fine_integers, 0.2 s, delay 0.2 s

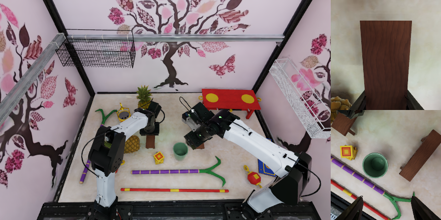R 265 -72 202, 28 20 -94, 59 -80 1, 71. L 390 138 54, 25 -2 -97, -1 -100 2, 48. Camera -118 65 880, 63 -1 -77, -1 -100 0
26546,-7229,20192,-28478,-9384,-5062,7084,39028,13828,5416,30959,-60,3997,4766

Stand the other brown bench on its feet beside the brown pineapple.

26541,-7223,20192,-28477,-9387,-5062,6976,39213,13764,4417,30978,-202,4006,3702
